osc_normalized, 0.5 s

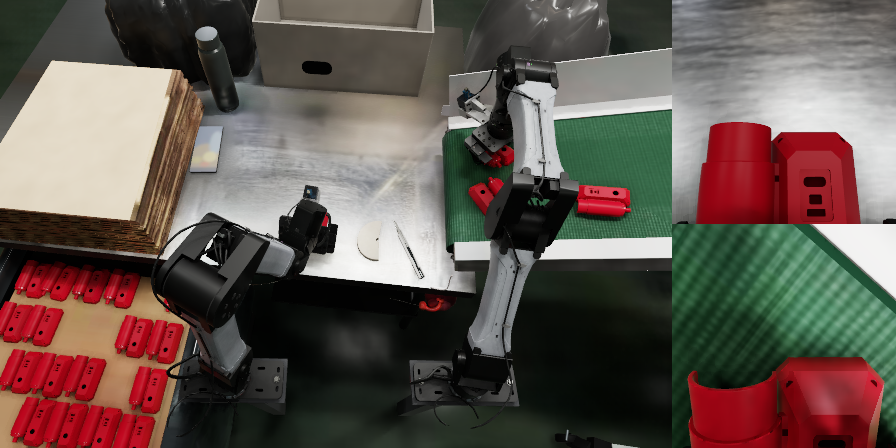R 475 -320 163, 15 -16 -98, 56 -80 22, 85. L 352 87 14, 68 -12 -72, -17 -98 -1, 87. Camera -106 30 889, 47 0 -88, 1 -100 1

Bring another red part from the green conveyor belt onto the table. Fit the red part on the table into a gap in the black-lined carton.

[0.000, 0.012, 0.041, -0.003, -0.011, 0.000, -0.19, 0.007, 0.003, 0.052, -0.005, -0.010, -0.004, -0.19]
